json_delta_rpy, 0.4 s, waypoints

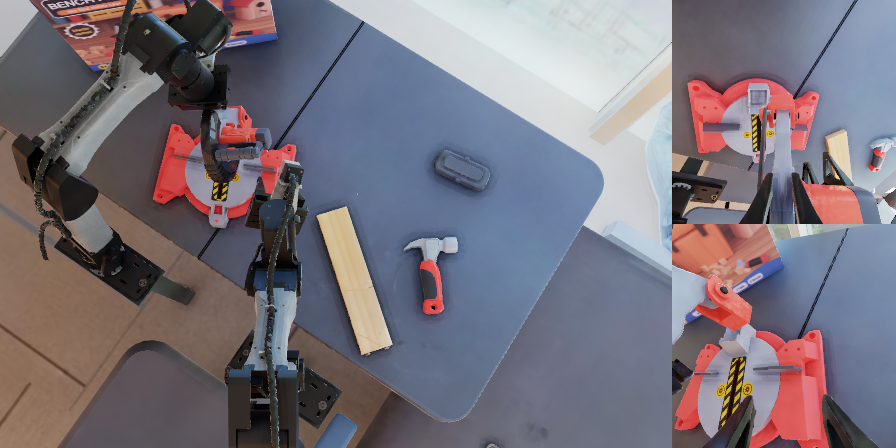R 284 0 114, 63 56 -54, 44 -83 -36, 52. L 333 139 225, 10 -18 -98, 52 -83 21, 15. Camera 75 -276 1355, 17 11 -98, 55 -83 0

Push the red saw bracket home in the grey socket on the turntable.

{"right": {"position": {"x": -11.6, "y": 10.7, "z": -22.3}, "rotation": {"roll": 3.6, "pitch": 9.3, "yaw": -0.1}, "grip": 0.56}, "left": {"position": {"x": -9.4, "y": 15.9, "z": 0.9}, "rotation": {"roll": 5.1, "pitch": -1.7, "yaw": -3.9}, "grip": 0.00}}
